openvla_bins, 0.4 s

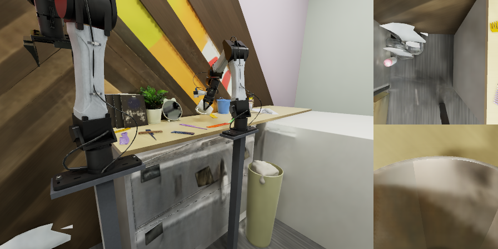R 129 -115 1120, -31 89 32, 17 -28 94, 80. L -433 -203 546, -27 80 54, 78 -15 60, 92. Camera 230, -1 -97 -22

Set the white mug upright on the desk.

124 123 128 145 119 209 109 128 128 128 128 128 128 255
